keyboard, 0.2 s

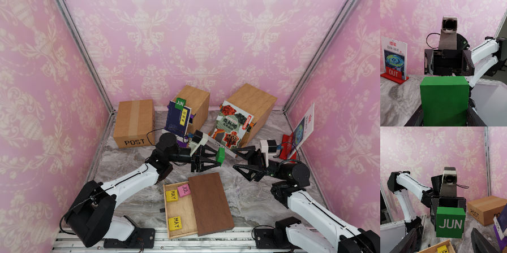R 159 560 316, -96 -23 17, 13 17 98, 64. L 98 586 330, 99 -2 -14, -14 -22 -97, 46. Camera 885, 0 77 63, 100 0 0

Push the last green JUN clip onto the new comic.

R> d1 L> x46
